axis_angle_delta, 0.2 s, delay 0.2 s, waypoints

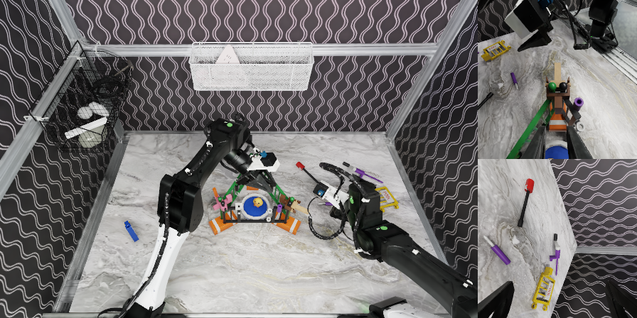R 350 -264 162, 88 -12 -46, 40 -36 85, 92. L 352 -31 176, -42 -75 -51, -87 49 -1, 23. Camera -125 56 891, 63 1 -78, 0 -100 -1

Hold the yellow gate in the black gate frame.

right position: 1.8 -4.6 -2.2; rotation: 0.66 0.62 -0.42 16.5; gripper: 9.3
left position: 0.0 0.0 0.1; rotation: -0.48 0.88 0.01 0.5; gripper: 2.4
